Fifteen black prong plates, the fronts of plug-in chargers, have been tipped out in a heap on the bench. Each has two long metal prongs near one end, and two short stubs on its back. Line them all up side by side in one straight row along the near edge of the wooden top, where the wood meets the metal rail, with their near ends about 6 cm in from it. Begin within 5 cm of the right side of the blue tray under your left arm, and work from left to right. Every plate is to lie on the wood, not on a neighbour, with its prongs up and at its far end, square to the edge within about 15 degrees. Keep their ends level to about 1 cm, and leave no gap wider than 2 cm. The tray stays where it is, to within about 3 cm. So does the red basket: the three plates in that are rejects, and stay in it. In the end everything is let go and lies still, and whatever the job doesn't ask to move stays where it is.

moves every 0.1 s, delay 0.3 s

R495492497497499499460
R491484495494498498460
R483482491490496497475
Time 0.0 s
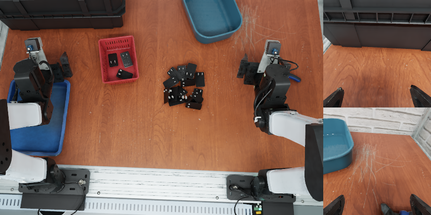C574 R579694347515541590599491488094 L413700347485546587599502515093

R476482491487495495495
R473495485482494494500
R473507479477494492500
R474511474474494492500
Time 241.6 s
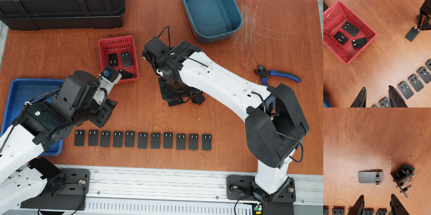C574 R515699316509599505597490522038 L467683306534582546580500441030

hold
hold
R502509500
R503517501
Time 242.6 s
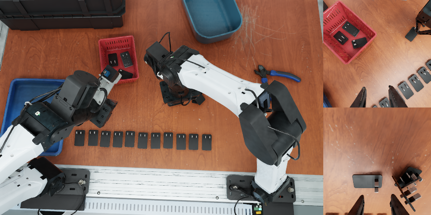C574 R517705315511599501597489523038 L467683306534582546580500441030

R499507503
R500506502
R500505502
R500504501
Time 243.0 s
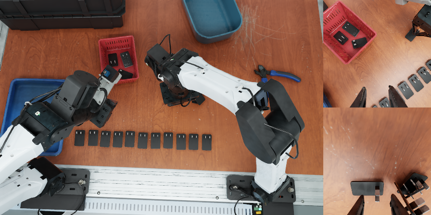C574 R517708316510599502597490523038 L467683306534582546580500441030

R501504501
R501504501
R501503501500501500494
R500502501501500500494
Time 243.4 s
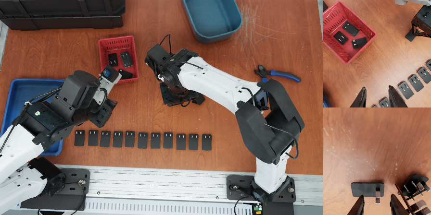C574 R517709316509600503597490523038 L467683306534582546580500441030

R500501501501500500489
R500500500500500500489
R500499501500500500489
R500499501500500500489
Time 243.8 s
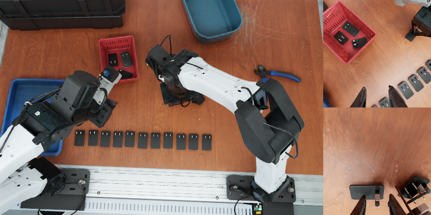C574 R517710316509600503597490522032 L467683306534582546580500441030

R500499501500500500489
R500499501500500500491
R499499501500500500494
R499499500500500500495
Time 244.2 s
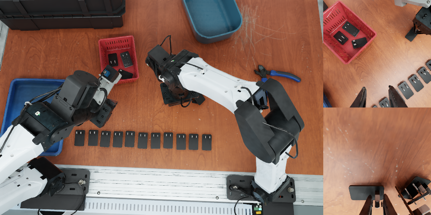C574 R517710316509600503597490522014 L467683306534582546580500441030

R499499500500500500495
hold
hold
hold
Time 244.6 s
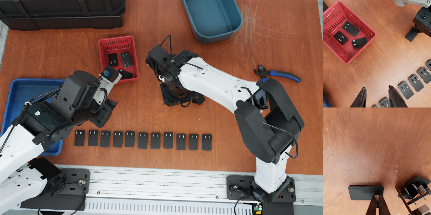C574 R517710316509600503597490522005 L467683306534582546580500441030

R500494500500500500504
R500490500
R500480500
R500471500
R500465500
R501460499
R502467498
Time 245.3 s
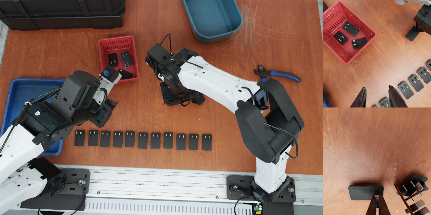C574 R517708316510599502597490522005 L467683306534582546580500441030

R503475497
R503482497
R502486498
R500486500502500502500
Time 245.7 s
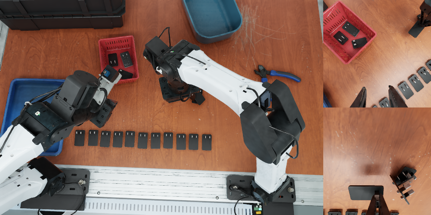C574 R517701317511599501597489523005 L467683306534582546580500441030

R500487500503500502500
R499488501503500502500
R499491501502500502500
R500497501
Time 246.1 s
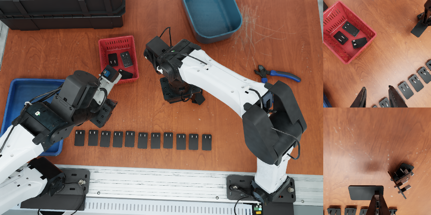C574 R517700316512599500597489523005 L467683306534582546580500441030

hold
hold
hold
hold
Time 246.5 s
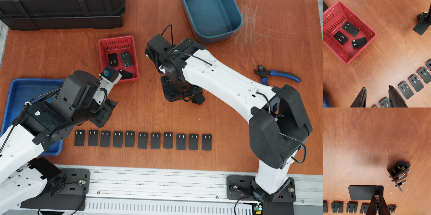C574 R517697316509600503597490522005 L467683306534582546580500441030

hold
R507502494500493500500
R514502488500485501500
R521503482500478501500
R522500480500474502500
R520500483501473503500
R520502484501472503500
R520504483501472502500
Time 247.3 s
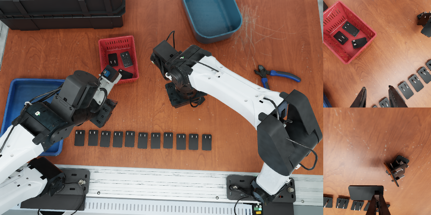C574 R522697311509600502593490535005 L467683306534582546580500441030

R519504482501471502500
R519504482501471502500
R520504482501471502500
R520504482501471502500
